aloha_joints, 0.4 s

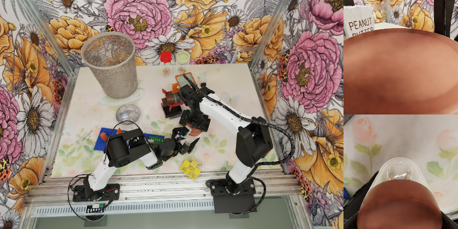R joints 33 97 79 -72 0 55, 252 -141 122, 0 -1 -100, -37 -93 1, 83. L joints -65 128 45 73 -15 -3, 248 -135 56, 63 -76 -16, -77 -64 0, 84. Camera -155 -19 937, 51 -2 -86, -4 -100 0
[-1.142, 2.225, 0.786, 1.269, -0.257, -0.051, 0.88, 0.585, 1.692, 1.372, -1.261, 0.002, 0.953, 0.87]

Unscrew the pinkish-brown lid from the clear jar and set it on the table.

[-1.143, 2.224, 0.782, 1.259, -0.259, -0.045, 0.84, 0.587, 1.695, 1.348, -1.230, -0.006, 0.955, 1.00]
